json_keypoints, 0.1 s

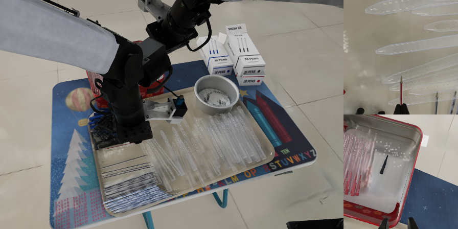R 424 24 132, 43 31 -85, 58 -82 0, 22. L 236 83 22, 2 -8 -100, -98 -19 0, 2. Camera -72 42 491, 63 -7 -78, -7 -100 4
{"right": {"points": [372.1, -13.2, 233.5, 411.7, 40.8, 131.8, 436.1, 6.5, 131.7]}, "left": {"points": [233.8, 92.3, 141.5, 225.4, 81.2, 21.8, 246.5, 85.3, 21.9]}}

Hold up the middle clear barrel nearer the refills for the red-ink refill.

{"right": {"points": [372.1, -13.2, 233.5, 411.6, 41.0, 131.8, 436.1, 6.4, 131.7]}, "left": {"points": [234.1, 90.6, 143.7, 225.9, 80.2, 24.0, 245.5, 84.1, 24.0]}}
